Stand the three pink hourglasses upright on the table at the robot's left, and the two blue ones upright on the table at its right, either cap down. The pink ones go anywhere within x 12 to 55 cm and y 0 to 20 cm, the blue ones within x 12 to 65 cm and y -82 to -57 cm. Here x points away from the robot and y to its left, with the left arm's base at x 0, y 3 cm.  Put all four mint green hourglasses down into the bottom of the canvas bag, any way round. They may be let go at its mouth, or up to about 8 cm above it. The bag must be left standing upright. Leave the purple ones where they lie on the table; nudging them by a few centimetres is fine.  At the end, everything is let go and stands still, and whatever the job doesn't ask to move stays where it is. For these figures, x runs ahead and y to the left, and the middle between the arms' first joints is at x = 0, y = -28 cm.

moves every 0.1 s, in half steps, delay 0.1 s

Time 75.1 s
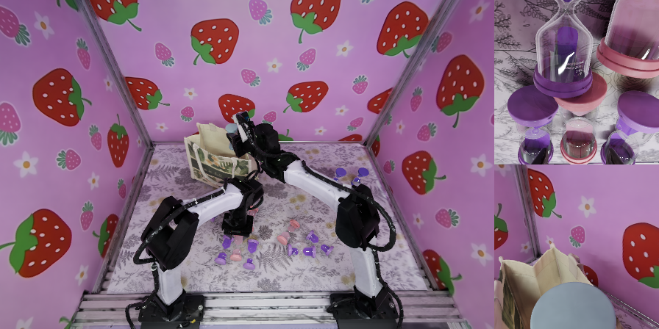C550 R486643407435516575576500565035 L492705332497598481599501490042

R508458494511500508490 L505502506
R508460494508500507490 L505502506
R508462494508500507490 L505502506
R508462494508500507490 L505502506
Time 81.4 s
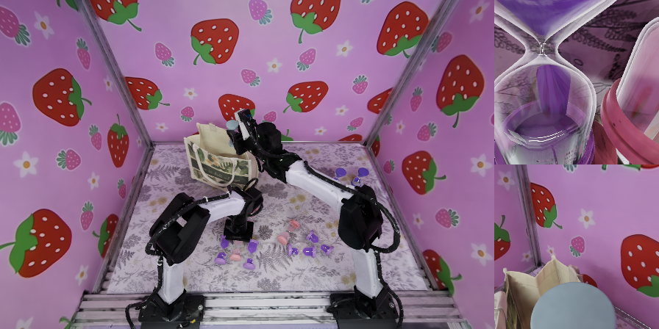C550 R487638406435511575576500565035 L493718333498598481600500490042

R500496500 L501496502
R500496500 L501496502
R502496499 L501496502
R500496500 L501496502
R500496500503500501527 L501496502500500500460
R500496500503500501527 L501496502500500500460
R500496500502500499525 L501496502502500499465
R500504500 L500498500500500500465
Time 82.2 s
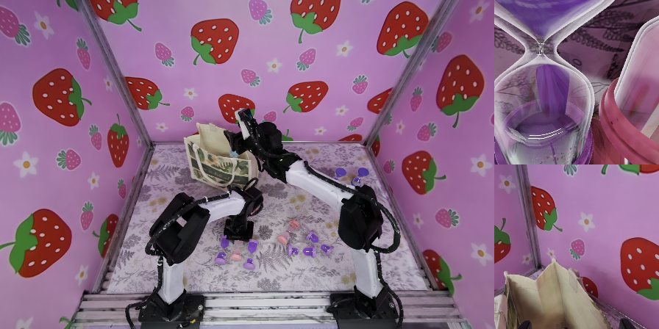C550 R487637406435509575576500565061 L493717333498598482600500490036

R500510500 L500498500500500500465
R500516500
R500518500
R500518500
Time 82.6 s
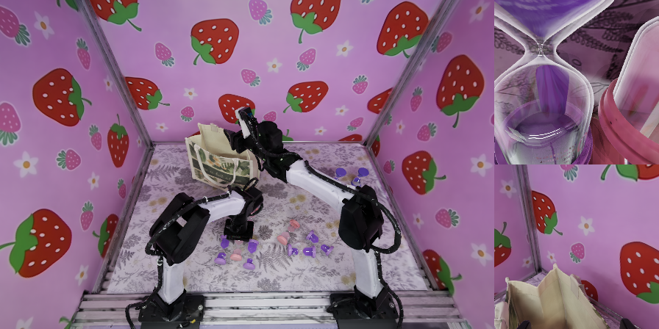C550 R487635406435508575576500565061 L493717333498598482600500490036

R500518500
R504500498 L500478500
R504480496 L500460500
R517468480487504497500 L499428503506498499490
R530462467479508497500 L496408502511496499490
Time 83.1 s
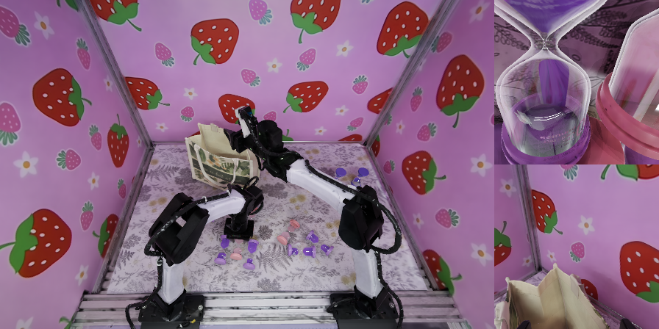C550 R487634406435509575576500565061 L493714333498598482600500490036

R542486454462516496500 L478400513524492504490
R545508451447522497500 L459406529537488506490
R547550450437526495500 L429420551546486511490
R552584452429528493500 L414428570550484511490
